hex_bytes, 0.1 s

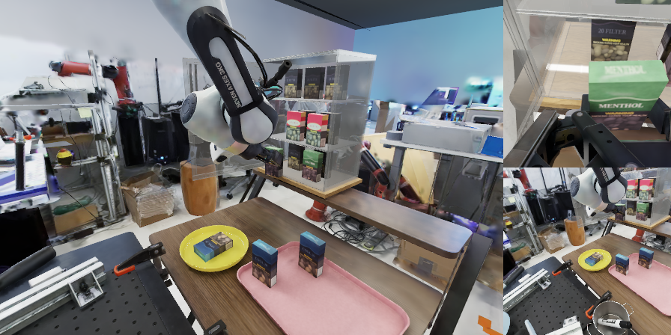R 67 225 730, 60 53 60, 71 0 -71, 58. Camera 427, 0 32 95, 100 0 0

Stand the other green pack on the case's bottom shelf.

85780188180080080055D
